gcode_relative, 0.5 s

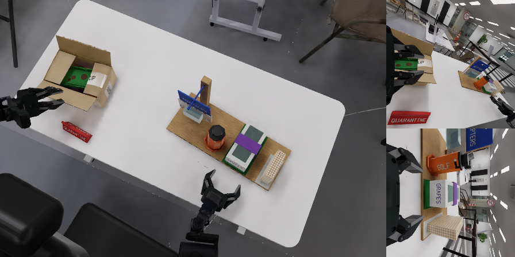R 453 -305 46, 96 -5 -27, -5 -100 0, 93. L 388 309 201, 76 -48 -45, -63 -32 -71, 30. Camera 188 -314 1340, 27 15 -95, 49 -87 0

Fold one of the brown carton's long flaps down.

T1 G91 G1 X0.0 Y0.0 Z0.0 A0.0 B0.0 C0.0 S93.9
T2 G91 G1 X-11.4 Y-12.1 Z-45.2 A8.8 B-5.8 C-7.9 S30.8
